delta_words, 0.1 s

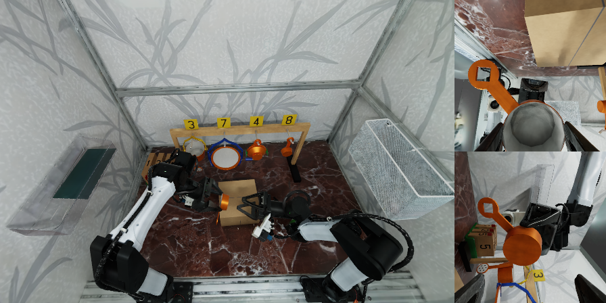R 36 643 298, -98 -17 9, 16 -98 -13, 90. L -51 637 309, 77 64 -9, 8 4 100, 61. Camera 869, -2 76 65, 100 3 0

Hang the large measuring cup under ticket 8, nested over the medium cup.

R left 2 down 12 away 1 tipnear 1 ccw 1 tipright 1 open 1 L right 0 close 41
